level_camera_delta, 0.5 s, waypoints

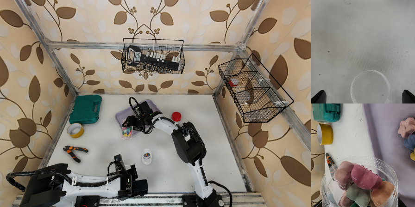R -154 766 449, -79 62 5, 62 77 16, 65. L -155 796 202, -22 75 62, 94 -1 35, 89. Camera 850, 2 77 64, 100 -2 0

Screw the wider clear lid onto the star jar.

R507467495548467514483 L515520506500526501501
